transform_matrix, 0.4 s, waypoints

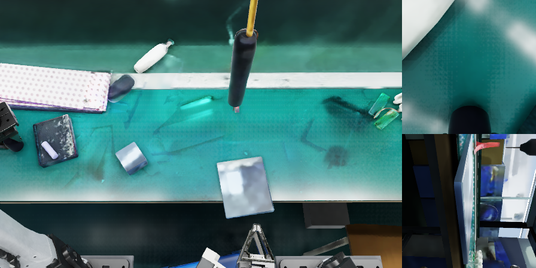R 85 -104 10, 99 -8 -8, 7 -1 100, 58. L 282 436 31, -2 -1 -100, 59 -81 0, 31. Camera 3 -2 720, 40 1 -92, 0 -100 -1
right matrix: 0.085 0.075 0.994 0.085 0.996 -0.010 -0.084 -0.104 0.003 0.997 -0.075 0.010; gripper: 0.058
left matrix: 0.806 0.591 -0.015 0.282 0.591 -0.806 -0.010 0.436 -0.018 -0.001 -1.000 0.031; gripper: 0.031

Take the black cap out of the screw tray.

right matrix: 0.086 0.075 0.993 0.085 0.996 0.006 -0.086 -0.104 -0.012 0.997 -0.075 0.011; gripper: 0.056
left matrix: 0.811 0.585 -0.014 0.282 0.585 -0.811 -0.008 0.436 -0.016 -0.002 -1.000 0.028; gripper: 0.000
